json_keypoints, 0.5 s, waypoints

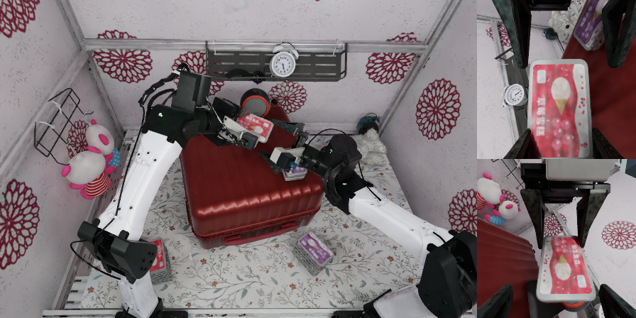R 372 -13 368, 51 85 9, 41 -34 85, 88. L 400 59 394, 53 -67 -53, -42 33 -84, 59. Camera -121 77 879, 64 -2 -77, -1 -100 1
{"right": {"points": [310.3, -115.7, 357.3, 349.7, 4.9, 322.5, 394.1, -31.6, 413.8]}, "left": {"points": [337.2, 138.7, 457.2, 383.7, 71.7, 360.7, 417.2, 45.5, 427.5]}}

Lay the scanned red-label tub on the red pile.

{"right": {"points": [245.7, -147.5, 356.3, 319.4, -41.7, 329.8, 371.1, -119.4, 384.9]}, "left": {"points": [273.1, 204.6, 453.8, 336.5, 144.5, 364.6, 381.2, 155.3, 415.6]}}
